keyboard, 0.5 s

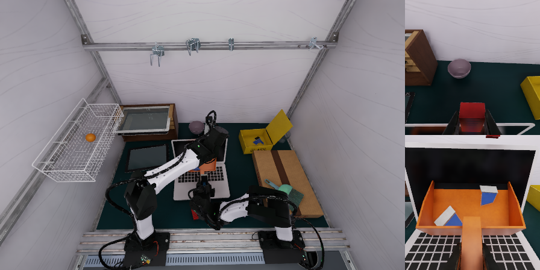R -3 768 389, -4 10 99, 100 0 4, 21. L 30 609 557, -3 40 92, 100 1 3, 27. Camera 890, 0 75 66, 100 0 0

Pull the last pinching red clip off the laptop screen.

R> x21 L> d2 r16 w3 i1 l1 x27
